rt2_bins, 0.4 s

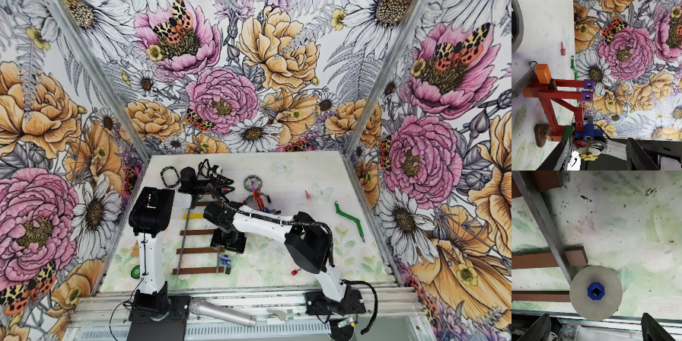R 179 80 71, -16 20 -97, -19 -97 -17, 76. L 431 68 139, 3 -100 -1, 2 -1 100, 48. Camera -98 -26 885, 63 -1 -77, -3 -100 0

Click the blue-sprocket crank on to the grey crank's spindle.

0 124 132 113 128 126 130 45 128 128 128 128 128 128 127
